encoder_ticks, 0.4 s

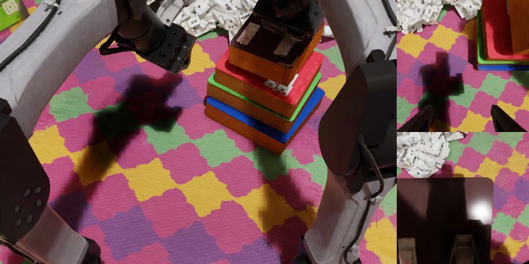R joints 13 103 110 -81 18 41, 380 -160 243, 30 -23 -92, -52 -85 4, 21. L joints -19 89 85 -58 7 11, 351 56 220, 40 -25 -88, -53 -85 0, 71. Camera -124 -3 710, 54 1 -84, 1 -100 0
2195,3217,3299,1122,2248,2519,21,1834,3056,3016,1387,2127,2173,71

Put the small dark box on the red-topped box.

2191,3195,3221,1179,2234,2518,0,1834,3056,3016,1387,2127,2173,71
